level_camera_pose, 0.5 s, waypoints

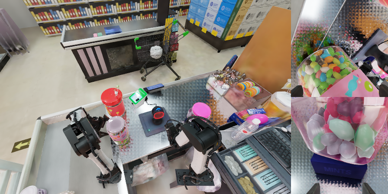R 294 812 393, 73 28 62, 65 0 -76, 54. L -258 756 365, 70 70 17, 41 -57 71, 94. Camera 842, -1 76 64, 100 2 0
R574703348573528562565500424054 L436689341570570517541443571094

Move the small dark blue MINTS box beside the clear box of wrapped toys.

R574703349573528562565500424094 L436689341570570516541443571094
